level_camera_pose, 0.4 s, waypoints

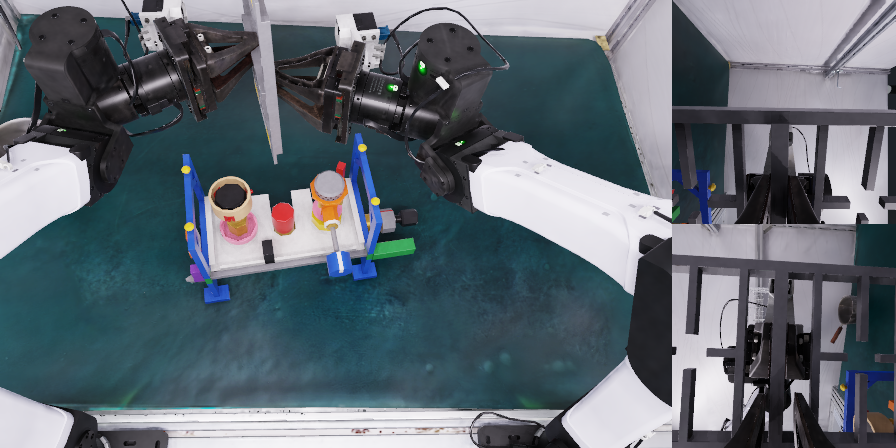R -44 427 391, -97 0 26, 0 100 0, 22. L -79 426 435, 86 -1 50, -1 -100 0, 10. Camera 724, 4 90 44, 100 -5 0
R489607348403500526500600500022 L480606359586499550499400500010

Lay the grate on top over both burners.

R487606348404500527500600501021 L480606359586499550499400500000
